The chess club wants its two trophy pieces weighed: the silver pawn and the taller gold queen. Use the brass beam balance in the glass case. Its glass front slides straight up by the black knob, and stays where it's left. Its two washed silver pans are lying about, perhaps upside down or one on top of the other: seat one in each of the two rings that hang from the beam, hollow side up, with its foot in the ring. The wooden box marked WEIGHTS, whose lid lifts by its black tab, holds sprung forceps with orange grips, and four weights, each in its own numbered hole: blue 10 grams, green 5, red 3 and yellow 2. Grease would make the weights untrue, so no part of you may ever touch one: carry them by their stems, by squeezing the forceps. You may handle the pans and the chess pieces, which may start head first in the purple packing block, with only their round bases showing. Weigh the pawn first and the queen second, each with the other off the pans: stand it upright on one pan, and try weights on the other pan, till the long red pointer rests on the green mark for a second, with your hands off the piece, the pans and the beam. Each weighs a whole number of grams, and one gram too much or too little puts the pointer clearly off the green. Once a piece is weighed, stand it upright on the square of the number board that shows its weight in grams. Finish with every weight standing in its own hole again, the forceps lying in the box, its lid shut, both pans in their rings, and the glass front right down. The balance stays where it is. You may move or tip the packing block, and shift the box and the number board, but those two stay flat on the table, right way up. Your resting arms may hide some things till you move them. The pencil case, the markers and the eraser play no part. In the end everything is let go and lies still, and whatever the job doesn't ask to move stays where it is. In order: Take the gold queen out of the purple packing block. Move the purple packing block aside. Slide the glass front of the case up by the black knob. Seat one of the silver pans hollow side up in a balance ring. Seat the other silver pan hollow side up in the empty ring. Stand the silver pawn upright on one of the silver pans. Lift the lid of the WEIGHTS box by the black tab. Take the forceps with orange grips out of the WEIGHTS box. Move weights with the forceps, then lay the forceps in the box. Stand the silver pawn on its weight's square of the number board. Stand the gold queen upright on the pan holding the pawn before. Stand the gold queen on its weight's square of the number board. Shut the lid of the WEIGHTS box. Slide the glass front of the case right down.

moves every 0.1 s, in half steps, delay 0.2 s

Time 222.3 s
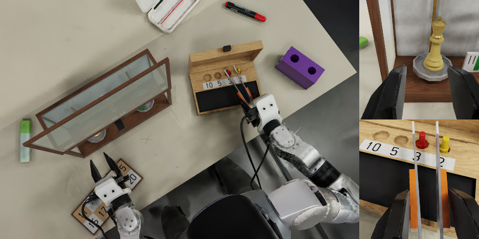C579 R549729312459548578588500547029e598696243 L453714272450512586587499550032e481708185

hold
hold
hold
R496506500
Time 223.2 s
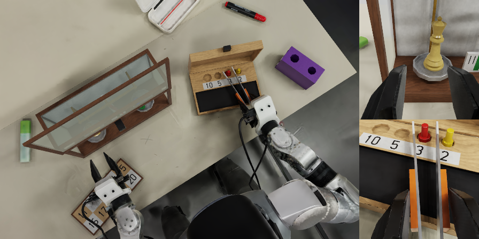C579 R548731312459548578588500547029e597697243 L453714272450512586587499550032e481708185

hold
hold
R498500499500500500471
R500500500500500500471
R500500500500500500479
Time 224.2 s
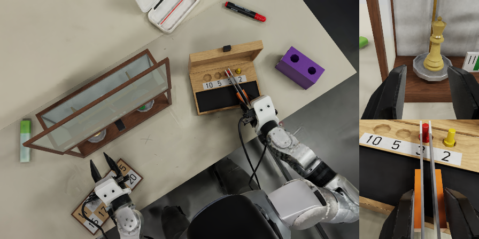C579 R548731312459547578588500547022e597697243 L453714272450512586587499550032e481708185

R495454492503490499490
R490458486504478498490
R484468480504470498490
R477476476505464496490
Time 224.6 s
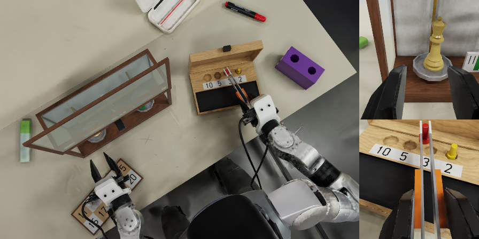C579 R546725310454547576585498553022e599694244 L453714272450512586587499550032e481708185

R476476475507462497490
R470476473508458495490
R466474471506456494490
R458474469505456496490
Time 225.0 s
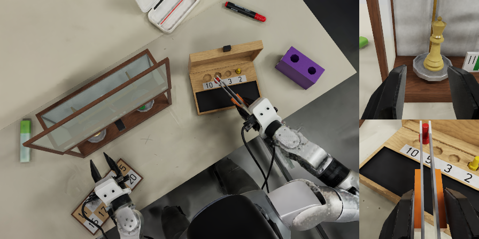C579 R542721305439547564570495571022e602689246 L453714272450512586587499550032e481708185

R455474466502458497490
R443474466497460498490
R435474465492462497490
R452484474491476496490
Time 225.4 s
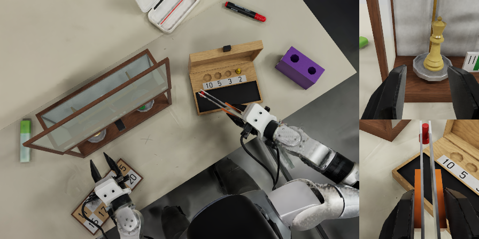C579 R534717299425548546549492587022e603685251 L453714272450512586587499550032e481708185

R452494474483486496490
R442492475481492497490
R435490475481490497490e465500577
R435500475475498494490e453508577
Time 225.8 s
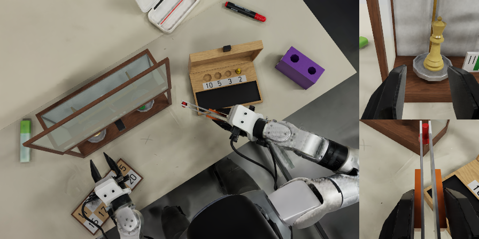C579 R522712296420549533536496593022e600685262 L453714272450512586587499550032e481708185

R434506481475506494490
R436508485474510495490
R441518493480518494490
R439516506487526494490
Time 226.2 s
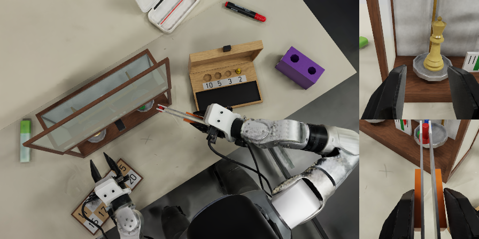C579 R510709293419551528535504594022e591688274 L453714272450512586587499550032e481708185

R447514511493526496490
R461518520502530494490
R469516530510534495490
R477508525511528498490
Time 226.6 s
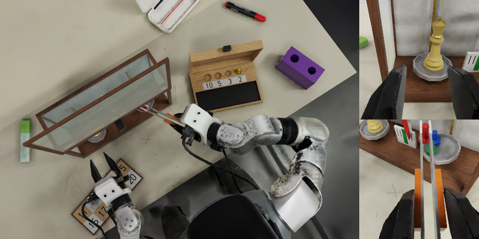C579 R499711293424554537548509587022e576696280 L453714272450512586587499550032e481708185

R485508531514526500490
R489510531514524500490
R487508527513520501490
R494510520509514501490
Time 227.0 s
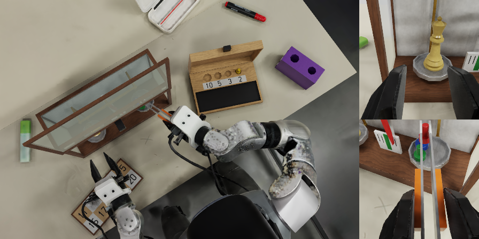C579 R495713296431551550560503580022e569700280 L453714272450512586587499550032e481708185

R496510514506508502490
R496512509
R496514507
R497514505
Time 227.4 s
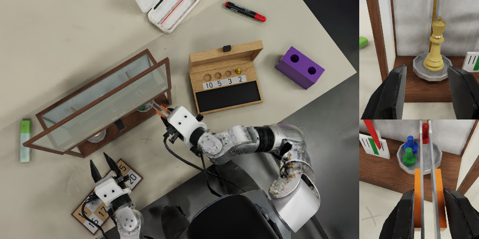C579 R494716298434550556565499576022e568703278 L453714272450512586587499550032e481708185

R498512506
R497504505
R497500505
R497498505
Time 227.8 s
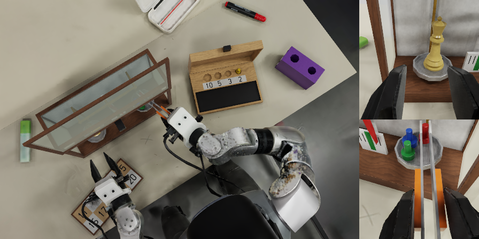C579 R494718298434550557565499576022e568703277 L453714272450512586587499550032e481708185

R497496505
R497496505
R497496505
R498496503
R498496503
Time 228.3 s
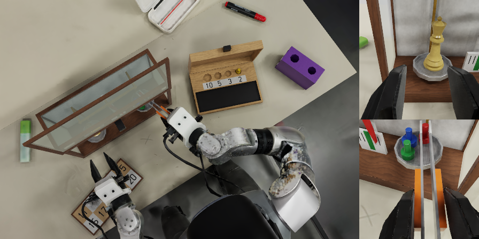C579 R494718298434550557565499576022e568703277 L453714272450512586587499550032e481708185

R499496502
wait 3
R502504501
R502508501
R503514502
R506520502
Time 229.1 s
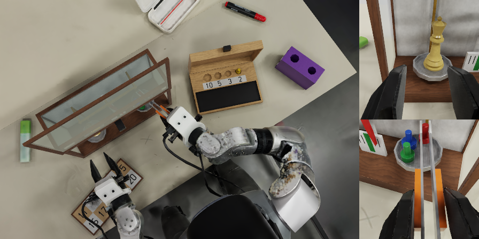C579 R494718299434548557565500576022e568703277 L453714272450512586587499550032e481708185

R504516500
R504510500
R504508500
R506508499
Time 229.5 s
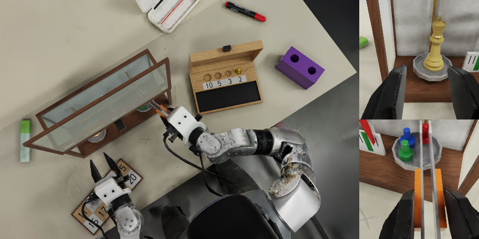C579 R494719299434548557565500576022e569704276 L453714272450512586587499550032e481708185

R506508499499502497514
R506508499499502497506
R503506499
hold
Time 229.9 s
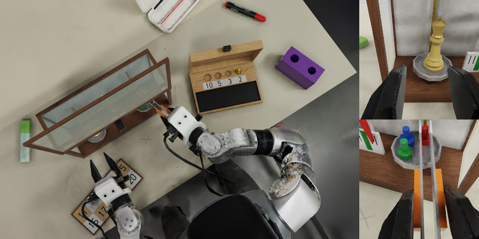C579 R494720299434549557566500576031e569704276 L453714272450512586587499550032e481708185

hold
hold
hold
R499480497
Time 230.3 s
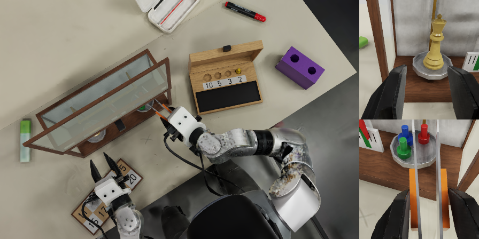C579 R494720299434549557566500576029e569704276 L453714272450512586587499550032e481708185

R499458497
R503462481
R507478471
R510494466
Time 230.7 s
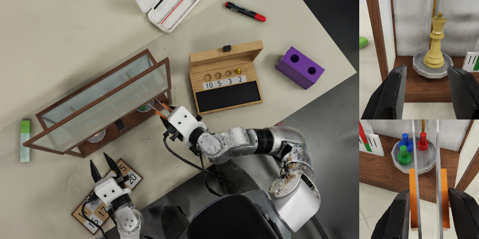C579 R494716298435549558566499575029e568704277 L453714272450512586587499550032e481708185

R506498468
R507500471
R505500474
R505500477
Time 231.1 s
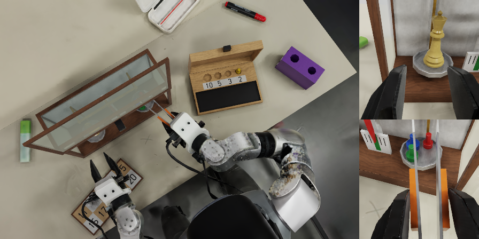C579 R496715294435549558566500575029e568704276 L453714272450512586587499550032e481708185

R504502479
R504502479
R502500482
R500498488
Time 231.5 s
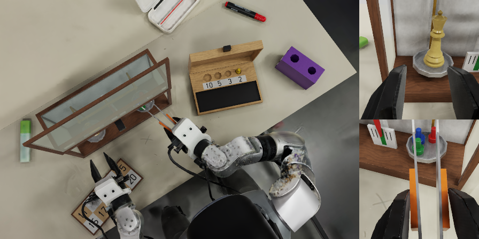C579 R497716291435549558566500575029e569705274 L453714272450512586587499550032e481708185

R502500494
R500502496
R500502496
hold
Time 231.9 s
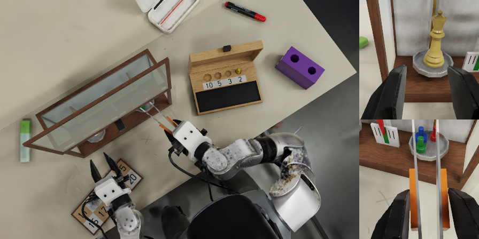C579 R497715290435549558566500575029e569706274 L453714272450512586587499550032e481708185

hold
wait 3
L500502512500504500516
L496504521502508501516
L495508526501510503509
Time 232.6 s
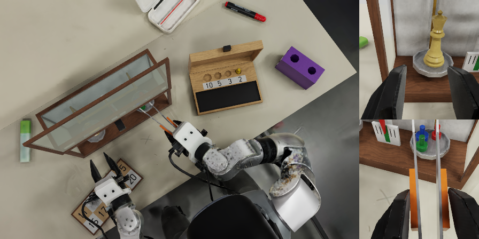C579 R497716289434549557566500575029e569706274 L453714272451512586587499550039e481708186

L496510521500508500500
L498508518500506500500
L496506517500506500500
L496506517502506501500
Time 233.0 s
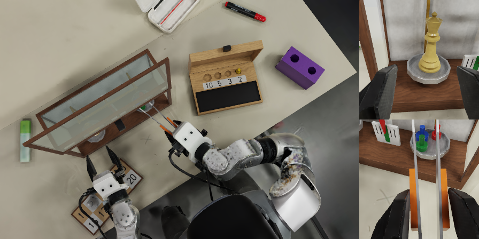C579 R497716289434549557566500575029e569706274 L452715276455511589589499545048e479709189

L496504517502506501500
L498504511
L501502506
hold
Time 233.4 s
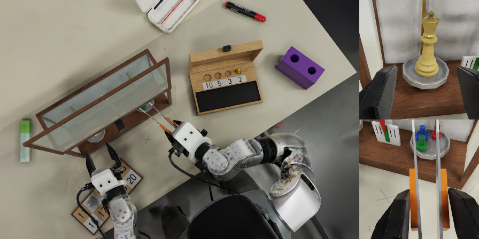C579 R497716289434549557566500575029e569706274 L452716279458511590591499542048e478709190

hold
hold
L493500519
L484502535
L486506529
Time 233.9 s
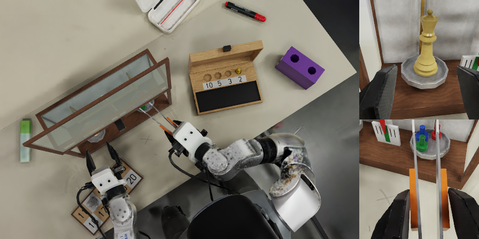C579 R497716289434549557566500575029e569706274 L452716279458511590591499542048e478710191

L487512525
L488510523
L487508527
L489510517
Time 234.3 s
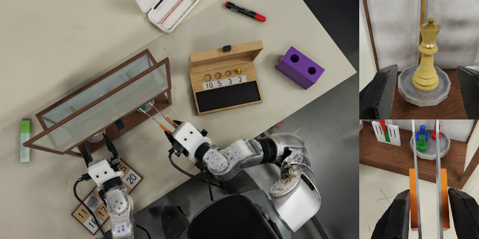C579 R497716289434549557566500575029e569706274 L450716284459510591591498542048e477711196

L491508513
L493504515
L494502517
L492504516
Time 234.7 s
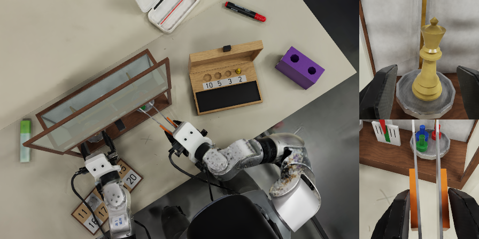C579 R497716289434549557566500575029e569706274 L448717288459511590591498542048e476711200

L493504515
L494502513
L496500509501500503494
L498498506501500503494
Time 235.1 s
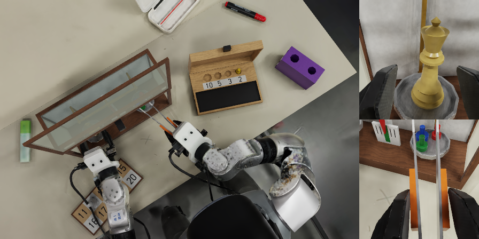C579 R497716289434549557566500575029e569706274 L447718290459511590591498542048e476711203

L500496504501502503488
L501494503502502501488
L499496502502500501488
L497494501502500501488
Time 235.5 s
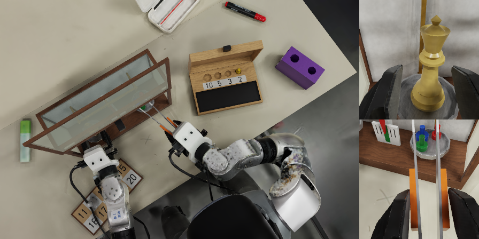C579 R497716289434549557566500575029e569706274 L447718291459511591591499541033e476711203

L497496501500500500488
L499498502499500502488
L499498502500500500489
L500500500500500500490
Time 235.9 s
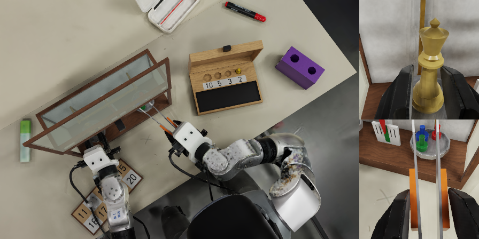C579 R497716289434549557566500575029e569706274 L447718291459511591591499541019e476711203

L500500500500500500494
L500500500500500500494
L500500500500500500494
L500500500500500500504
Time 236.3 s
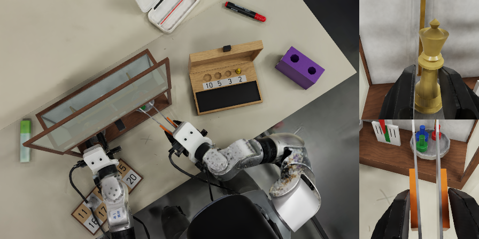C579 R497716289434549557566500575029e569706274 L447718291459511591591499541017e475711203

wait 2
L501482498
L503466495
L519466470
L535480446
L534490451
